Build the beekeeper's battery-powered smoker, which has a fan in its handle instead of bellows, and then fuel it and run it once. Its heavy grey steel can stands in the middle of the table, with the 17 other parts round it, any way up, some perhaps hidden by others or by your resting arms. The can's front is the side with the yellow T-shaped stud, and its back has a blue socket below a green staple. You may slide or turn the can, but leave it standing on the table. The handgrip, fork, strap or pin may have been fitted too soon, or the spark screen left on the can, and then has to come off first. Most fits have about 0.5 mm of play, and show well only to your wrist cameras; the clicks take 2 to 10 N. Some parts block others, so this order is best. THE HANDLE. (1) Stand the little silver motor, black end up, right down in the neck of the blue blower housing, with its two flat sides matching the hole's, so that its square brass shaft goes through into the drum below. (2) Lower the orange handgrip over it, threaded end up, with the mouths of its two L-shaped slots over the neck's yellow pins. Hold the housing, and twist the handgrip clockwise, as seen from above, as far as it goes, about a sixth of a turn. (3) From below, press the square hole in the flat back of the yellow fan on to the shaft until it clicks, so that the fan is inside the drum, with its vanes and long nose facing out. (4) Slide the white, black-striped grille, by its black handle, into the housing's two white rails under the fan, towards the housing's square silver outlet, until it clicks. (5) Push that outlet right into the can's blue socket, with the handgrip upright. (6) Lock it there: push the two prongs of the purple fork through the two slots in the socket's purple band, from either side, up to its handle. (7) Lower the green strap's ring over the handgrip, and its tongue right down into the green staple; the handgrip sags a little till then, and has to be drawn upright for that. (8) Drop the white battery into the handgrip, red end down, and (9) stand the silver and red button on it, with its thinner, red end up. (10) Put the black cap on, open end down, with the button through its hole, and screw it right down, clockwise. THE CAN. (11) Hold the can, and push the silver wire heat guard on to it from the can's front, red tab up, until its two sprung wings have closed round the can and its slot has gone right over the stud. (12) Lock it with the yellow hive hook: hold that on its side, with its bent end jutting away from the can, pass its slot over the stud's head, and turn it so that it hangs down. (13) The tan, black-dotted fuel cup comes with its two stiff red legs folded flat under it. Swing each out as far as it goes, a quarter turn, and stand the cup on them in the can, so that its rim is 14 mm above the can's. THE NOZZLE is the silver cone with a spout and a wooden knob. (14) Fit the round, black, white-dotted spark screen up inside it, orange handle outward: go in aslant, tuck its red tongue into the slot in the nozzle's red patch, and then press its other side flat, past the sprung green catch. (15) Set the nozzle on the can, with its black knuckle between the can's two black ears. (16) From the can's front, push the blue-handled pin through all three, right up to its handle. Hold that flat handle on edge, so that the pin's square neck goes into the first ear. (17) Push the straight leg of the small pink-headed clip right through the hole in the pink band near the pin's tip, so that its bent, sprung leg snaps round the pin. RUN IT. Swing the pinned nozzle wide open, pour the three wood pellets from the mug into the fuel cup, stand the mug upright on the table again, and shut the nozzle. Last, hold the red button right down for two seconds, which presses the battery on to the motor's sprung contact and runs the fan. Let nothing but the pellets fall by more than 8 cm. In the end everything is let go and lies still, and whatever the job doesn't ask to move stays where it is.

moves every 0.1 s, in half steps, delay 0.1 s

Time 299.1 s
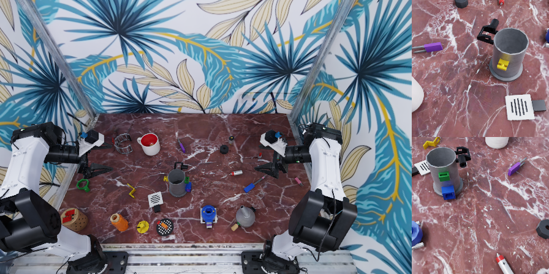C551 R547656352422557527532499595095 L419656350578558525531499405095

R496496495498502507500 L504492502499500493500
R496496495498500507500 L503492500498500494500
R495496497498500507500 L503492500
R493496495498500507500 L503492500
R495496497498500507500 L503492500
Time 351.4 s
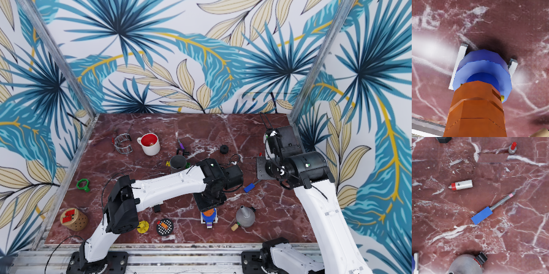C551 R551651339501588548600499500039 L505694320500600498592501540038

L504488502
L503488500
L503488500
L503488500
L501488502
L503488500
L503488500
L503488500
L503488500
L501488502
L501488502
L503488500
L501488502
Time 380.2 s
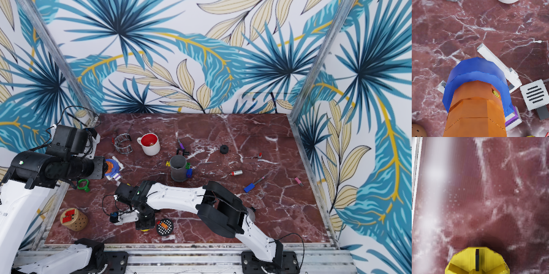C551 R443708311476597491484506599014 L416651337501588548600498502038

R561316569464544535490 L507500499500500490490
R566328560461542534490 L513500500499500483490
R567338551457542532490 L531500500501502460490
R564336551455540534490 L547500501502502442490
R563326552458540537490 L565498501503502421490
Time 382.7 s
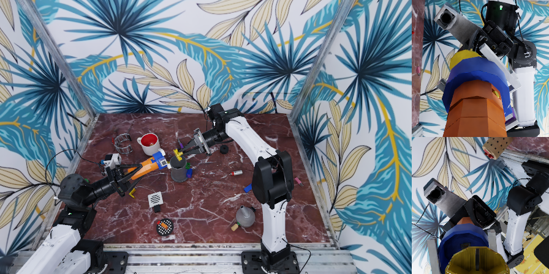C551 R478655355411528463546563437014 L450652337586496550492400505038

R489454486506502511490 L502482499509502498490
R491458486508500509490 L502482499509502498490
R494458487510498510490 L503482497509502498490
R498458488510498510490 L503484497509502498490
R500458487510498510490 L502484499509502498490
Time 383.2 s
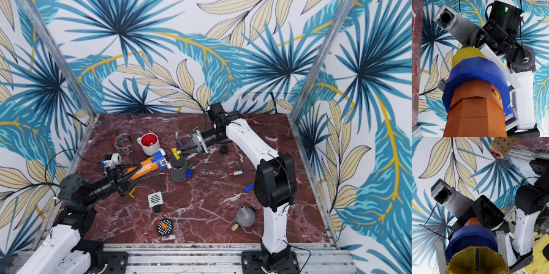C551 R477654355410526465544562435014 L450651337586495550492400505038

R499458486510498510490 L502484499509502498490
R500458484510496510490 L503486497509502498490
R500460484510496510490 L504488499507502499490
R500460484510496510490 L503488500507502499490
R500458484512496511490 L503488500507502499490
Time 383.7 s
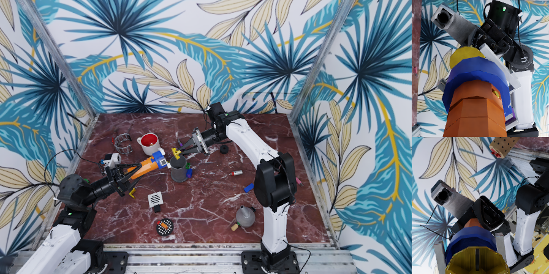C551 R477654355410526465544562434014 L450651337586495550491401505038

R500460484513496510490 L503488497507502499490
R500460484513496510490 L503486497508502501490
R500460484512496508490 L503486497508502501490
R501460486512498508490 L503486497508502501490
R500500500500500500490 L500500500500500500490
hold
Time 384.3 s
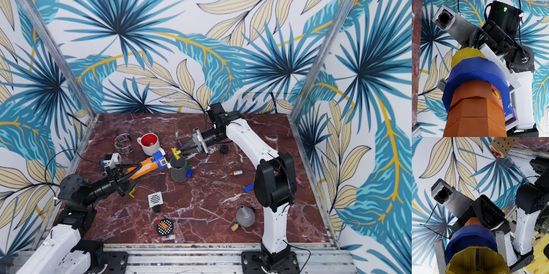C551 R477654355410526465544561434014 L451651337586495550491401505038

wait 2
R500496497
R506486498505500503490 L502490499506500501490
R512476498507498505490 L504484499510502500490
R512468496511498507490 L504484499510502500490
R511462494512496508490 L503484497510502500490
R509462495513498510490 L502486499508502501490
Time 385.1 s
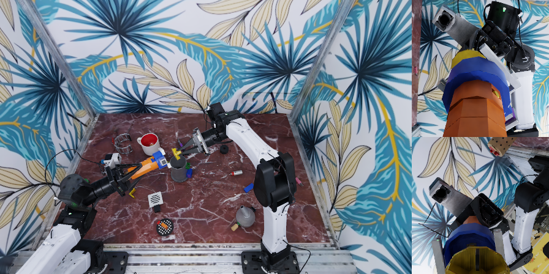C551 R477653354410526464544561435014 L451651337586495550491401505038

R509462498513498510490 L502488499508502501490
R502466493510498510490 L502488499508502501490
R495466491510498510490 L502488499508502501490
R495466491510498510490 L502488499508502501490
R494466489509500508490 L502488499508502501490
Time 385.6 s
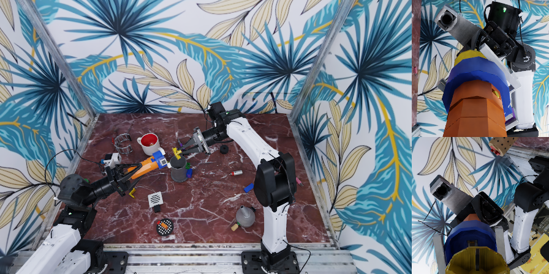C551 R477652355410526464544563436014 L451651337586494550491400504038

R494468487509500508490 L502490499507502499490
R496466485509498508490 L502492499
R497462487509498508490 L502494499
R500460487509498508490 L502496499
R500460487510498510490
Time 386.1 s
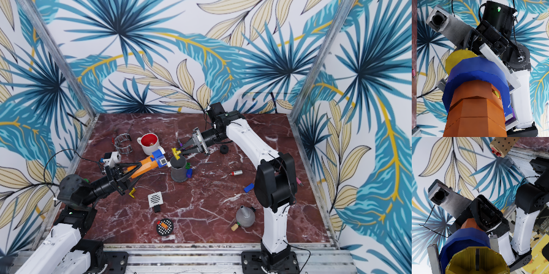C551 R477653355410526465543563435014 L451650337586493550491400501038

R500460487512498508490
R500460487512498508490
R501462486509498508490
R501462486509498508490
R501462486509498508490
R501462486509498508490
R501462486509498508490
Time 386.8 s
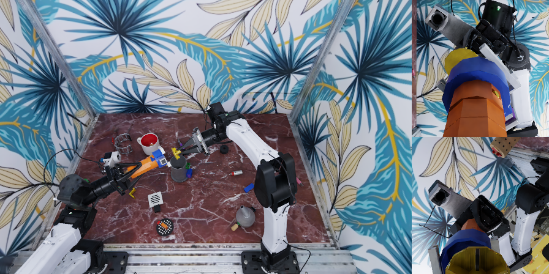C551 R477653355410526465543563435014 L451649337586492550491400501038

R500466487509498508490
R498478491507498505490
R497492497
R497504500
R498504501
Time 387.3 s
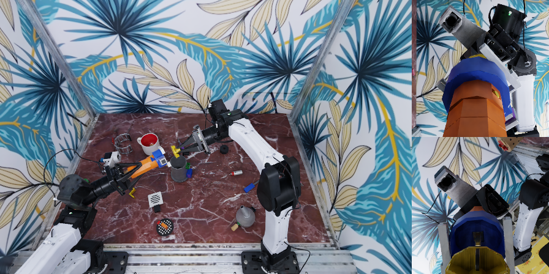C551 R477648353409524465541567439014 L451649337586492550491400501038

R498504501
R498504501
R498504501
R498504501
R498504501
R498504501
R498504501
R498504501
R498504501
R498504501
R498504501
R500504503
R500504503
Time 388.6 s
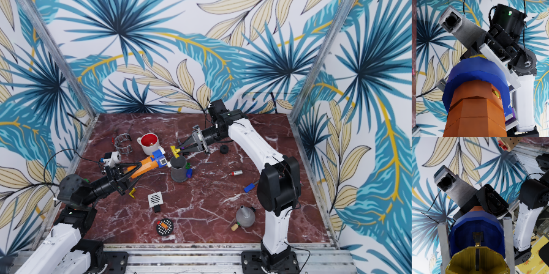C551 R477648353409524465541567439014 L451649337587492550491400501038

R500504503
R500504503
R500504503
R500504503
R500504503
